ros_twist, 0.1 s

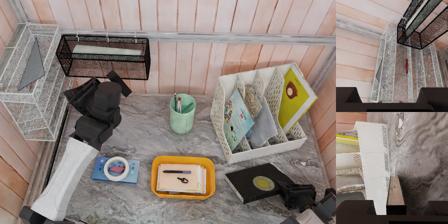R 229 -369 74, 85 13 -51, -50 -9 -86, 21. L 340 342 431, 75 64 -19, 7 -36 -93, 29. Camera -192 26 1134, 57 2 -82, 4 -100 0

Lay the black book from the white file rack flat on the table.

right_twist: {linear: {x: 0.000, y: 0.000, z: 0.000}, angular: {x: 0.00, y: 0.00, z: 0.00}}
right_gripper: {position: 0.000}
left_twist: {linear: {x: 0.000, y: 0.000, z: 0.000}, angular: {x: 0.00, y: 0.00, z: 0.00}}
left_gripper: {position: 0.029}
